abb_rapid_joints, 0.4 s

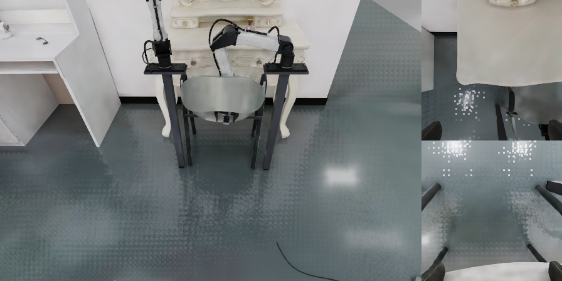R joints 87 170 64 21 -4 -93, 1 -7 -320, -7 10 -99, 0 100 10, 94. L joints 14 77 99 -83 6 11, 279 348 320, 49 1 -87, 1 -100 0, 94. Camera -1133 -3 597, 72 6 -69, 5 -100 -3
T_ROB_R: MoveAbsJ [87.1,170.2,64.1,21.4,-4.1,-92.8], vmax, fine, tool0;
T_ROB_R: g_MoveTo 93.6;
T_ROB_L: MoveAbsJ [13.7,77.4,99.3,-83.3,6.3,11.2], vmax, fine, tool0;
T_ROB_L: g_MoveTo 94.0;

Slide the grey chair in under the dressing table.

T_ROB_R: MoveAbsJ [88.3,171.7,67.2,16.7,0.8,-90.2], vmax, fine, tool0;
T_ROB_R: g_MoveTo 93.8;
